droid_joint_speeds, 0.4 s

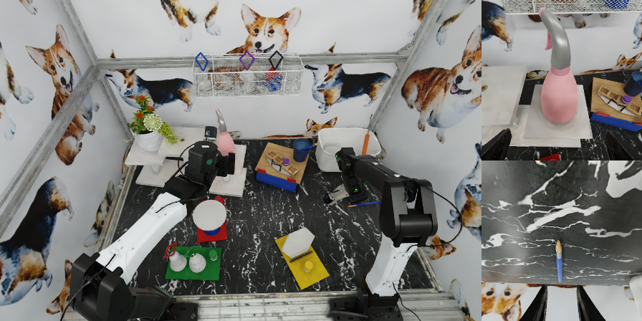R joints -1 110 78 -53 24 -99, 366 -380 60, 6 -42 -91, 99 13 0, 30. L joints -29 78 69 -15 -17 -8, 401 136 303, 91 -16 -39, -18 -98 0, 91. Camera -129 67 884, 65 -1 -76, -3 -100 -1

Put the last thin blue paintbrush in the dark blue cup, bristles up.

[-0.08, 0.06, -0.18, 0.29, -0.01, -0.09, 0.68, 0.00, 0.00, 0.00, 0.00, 0.00, 0.00, 0.01]
